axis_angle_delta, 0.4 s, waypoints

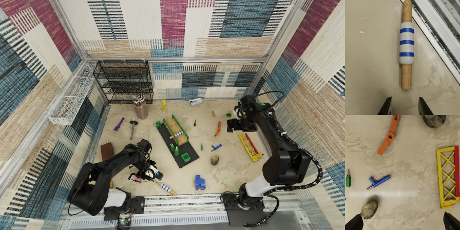R 327 -315 189, 20 0 -98, -1 -100 0, 94. L 126 161 48, -28 -41 -87, -83 56 0, 32. Camera -111 61 889, 62 -2 -78, -3 -100 0

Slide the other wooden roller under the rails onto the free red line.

right position: 0.0 0.0 0.0; rotation: 0.11 0.97 0.21 0.1
left position: -0.9 -1.4 -2.9; rotation: -0.09 -0.77 0.63 0.5; gripper: 3.2
